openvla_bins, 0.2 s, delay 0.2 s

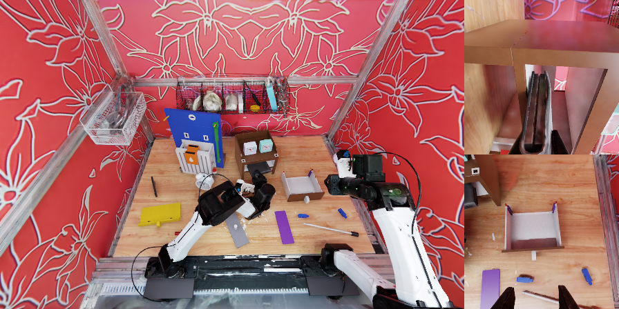R 373 102 697, -1 3 100, 100 -2 1, 40. L 124 96 949, -6 -69 72, -4 -72 -69, 20. Camera 862, -1 -66 -75

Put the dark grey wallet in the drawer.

119 125 130 126 120 120 115 136 141 115 126 131 139 24
